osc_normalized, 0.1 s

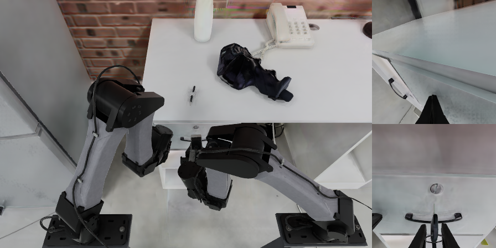R 294 13 316, 99 -1 -15, -1 -100 4, 22. L 340 126 278, 76 -16 -62, 59 -23 78, 0. Camera -126 58 1002, 60 -1 -80, -1 -100 1

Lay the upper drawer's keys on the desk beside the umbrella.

[-0.024, -0.010, 0.038, -0.002, 0.038, 0.009, 0.65, 0.000, -0.003, 0.000, 0.000, 0.000, 0.000, 1.00]
